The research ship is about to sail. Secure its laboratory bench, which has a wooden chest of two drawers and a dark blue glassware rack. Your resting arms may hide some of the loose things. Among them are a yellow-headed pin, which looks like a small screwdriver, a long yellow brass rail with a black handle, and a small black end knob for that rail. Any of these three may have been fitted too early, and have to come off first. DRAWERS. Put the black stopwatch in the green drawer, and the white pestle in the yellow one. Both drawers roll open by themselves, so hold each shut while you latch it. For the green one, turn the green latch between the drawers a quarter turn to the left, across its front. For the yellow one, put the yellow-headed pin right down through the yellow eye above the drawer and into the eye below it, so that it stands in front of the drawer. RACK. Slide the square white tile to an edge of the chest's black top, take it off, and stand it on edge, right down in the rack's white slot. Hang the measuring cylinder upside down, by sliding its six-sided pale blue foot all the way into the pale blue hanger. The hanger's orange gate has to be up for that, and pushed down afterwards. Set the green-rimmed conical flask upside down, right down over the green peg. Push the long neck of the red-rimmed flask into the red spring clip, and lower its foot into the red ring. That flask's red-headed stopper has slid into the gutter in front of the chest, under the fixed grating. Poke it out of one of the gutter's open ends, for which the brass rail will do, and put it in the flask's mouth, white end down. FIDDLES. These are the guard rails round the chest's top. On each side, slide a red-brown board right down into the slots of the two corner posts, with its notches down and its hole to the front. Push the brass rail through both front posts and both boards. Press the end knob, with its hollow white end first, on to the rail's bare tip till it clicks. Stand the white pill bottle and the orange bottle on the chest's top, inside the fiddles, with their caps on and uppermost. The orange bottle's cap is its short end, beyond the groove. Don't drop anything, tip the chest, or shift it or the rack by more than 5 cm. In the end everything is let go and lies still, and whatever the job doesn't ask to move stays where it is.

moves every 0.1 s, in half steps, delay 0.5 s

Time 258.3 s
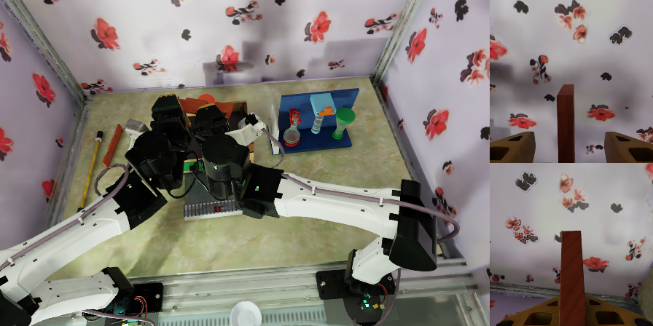C559 R477617355478499598515599505007 L459620362497497600484401496042

L500502500501500502460
L500502500501500502481
L499500498501498502494
L499500498501498502494
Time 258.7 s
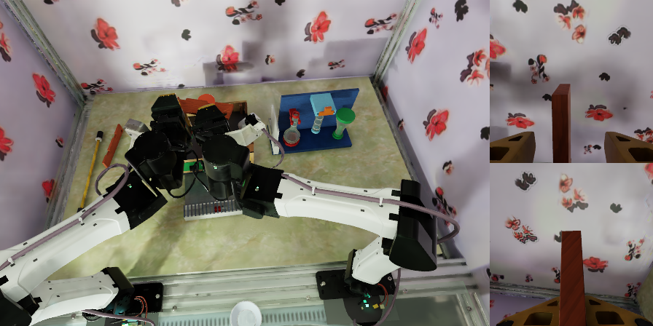C559 R477618355478499598515599505007 L459620362497496600483401496042

L499500498501498502494
hold
hold
hold
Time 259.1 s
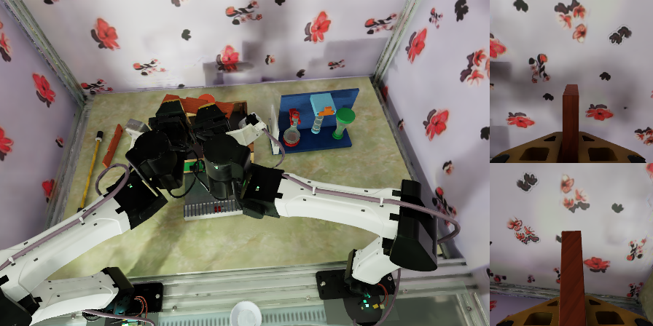C559 R477617355478498598514599505007 L459620362497496600483401496006

hold
hold
hold
hold
L496502501
R498504501 L496502500
R498504501
R498504501
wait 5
R498502501499502498518
R498502501499502498518
R498500501500502500514
R500492500502502506500 L503504501
R498490501501500508500 L504504500
R498490501501500508500 L504504500
R498490501501500508500 L504504500
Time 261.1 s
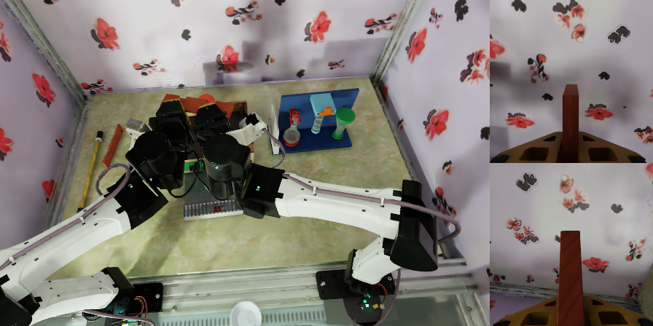C559 R477618355478500598518598504023 L458620362496496600484401495007

R498490501501500508500 L504504500
R498490501501500508500 L504504500
R498490501501500508500 L503504501
R498492501500500506500
R498494501
L502504499
L502504499
